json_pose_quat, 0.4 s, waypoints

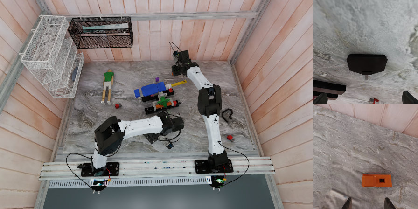R 618 -145 81, 62 21 -76, 33 -94 0, 38. L 185 12 66, 30 25 -92, -67 74 -2, 88. Camera -148 -5 966, 49 0 -87, -2 -100 -1
{"right": {"position": [0.618, -0.145, 0.081], "rotation": [0.057, -0.924, -0.159, -0.343], "gripper": 0.038}, "left": {"position": [0.185, 0.012, 0.066], "rotation": [0.189, -0.354, 0.914, 0.064], "gripper": 0.088}}

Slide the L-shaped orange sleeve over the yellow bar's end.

{"right": {"position": [0.620, -0.145, 0.070], "rotation": [0.057, -0.926, -0.156, -0.340], "gripper": 0.039}, "left": {"position": [0.181, 0.011, 0.056], "rotation": [0.181, -0.345, 0.918, 0.075]}}
